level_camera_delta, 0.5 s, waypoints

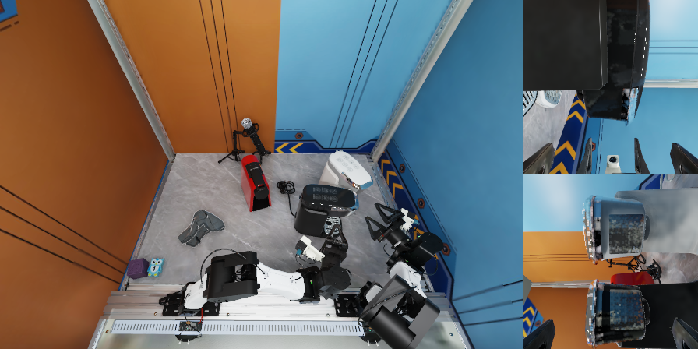R 397 697 383, -47 1 88, 1 100 -1, 95. L 238 698 304, 29 2 96, 2 -100 1, 95. Camera 896, -1 78 63, 100 1 0

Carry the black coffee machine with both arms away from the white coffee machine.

R488502501500495502500 L505500519501496499500
